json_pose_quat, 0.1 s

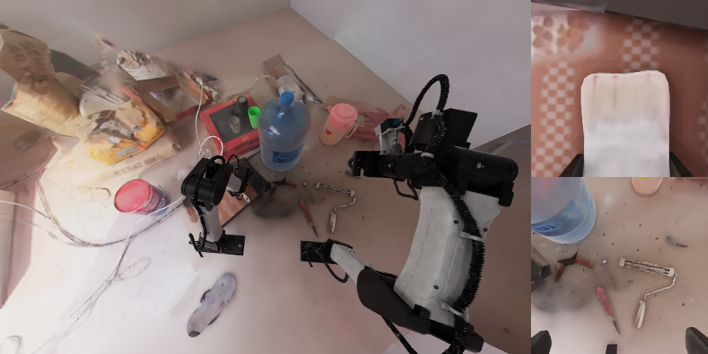R 279 -269 513, 48 2 -87, 3 -100 -1, 94. L 307 235 97, 31 36 -88, 71 -71 -4, 59. Camera 49 15 936, 36 5 -93, 8 -100 -3
{"right": {"position": [0.279, -0.269, 0.513], "rotation": [0.009, -0.968, -0.013, -0.250], "gripper": 0.094}, "left": {"position": [0.307, 0.235, 0.097], "rotation": [0.111, -0.898, -0.367, -0.218], "gripper": 0.059}}

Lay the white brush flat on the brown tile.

{"right": {"position": [0.278, -0.269, 0.513]}, "left": {"position": [0.313, 0.233, 0.099], "rotation": [0.101, -0.894, -0.370, -0.233], "gripper": 0.082}}
